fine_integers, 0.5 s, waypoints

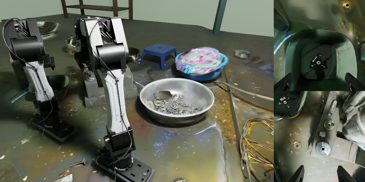R 232 178 231, 25 44 -86, 92 -39 7, 54. L 172 466 176, 34 44 -83, 80 -59 1, 88. Camera -295 -432 565, 73 45 -52, 53 -85 0
23227,17799,23137,-23396,-15799,-6953,5441,17216,46562,17554,-24833,-12565,-7620,8770

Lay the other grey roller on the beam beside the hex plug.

22929,17958,24329,-23093,-15529,-7350,5429,17245,46568,17566,-24835,-12576,-7636,8718
